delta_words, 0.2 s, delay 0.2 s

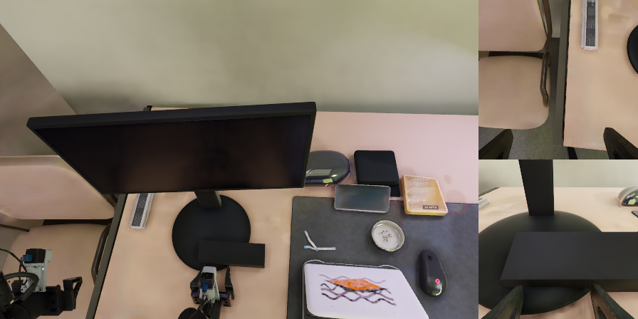R -156 961 202, 8 23 97, 100 -1 -9, 67. L -508 803 147, 0 80 60, 100 0 -1, 90. Camera 985, -8 86 50, 100 9 0

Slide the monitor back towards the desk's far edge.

R up 1 tipaway 0 open 1 L right 0 tipaway 0 close 1
